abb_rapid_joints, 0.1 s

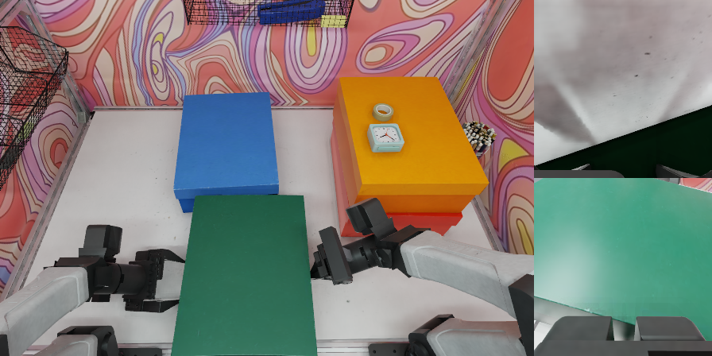R joints 27 74 26 -15 -51 -66, 164 -100 45, -10 83 -55, 97 21 15, 0. L joints 0 61 15 -27 35 -88, 161 172 44, 24 -57 -79, 95 -3 32, 72. Camera -110 3 768, 60 -1 -80, -2 -100 1
T_ROB_R: MoveAbsJ [27.3,74.0,26.4,-14.7,-51.4,-66.3], vmax, fine, tool0;
T_ROB_R: g_MoveTo 0.0;
T_ROB_L: MoveAbsJ [-0.1,60.8,15.4,-27.2,34.5,-88.2], vmax, fine, tool0;
T_ROB_L: g_MoveTo 71.8;

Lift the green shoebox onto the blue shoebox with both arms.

T_ROB_R: MoveAbsJ [28.2,74.2,24.5,-13.6,-51.5,-65.0], vmax, fine, tool0;
T_ROB_L: MoveAbsJ [-2.6,59.9,14.9,-26.4,34.7,-90.9], vmax, fine, tool0;
T_ROB_L: g_MoveTo 72.6;
